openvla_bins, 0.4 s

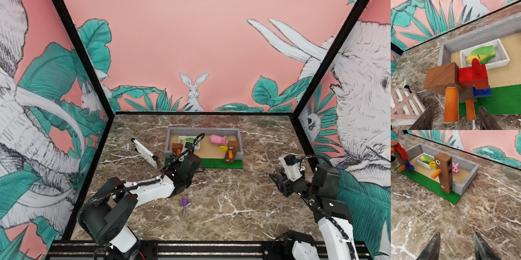R 316 171 757, -45 -25 86, 86 -39 33, 42. L -74 121 887, -17 -39 91, 92 27 29, 54. Camera 884, 1 -64 -77

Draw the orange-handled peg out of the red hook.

128 128 128 128 128 128 120 127 126 134 127 129 128 155
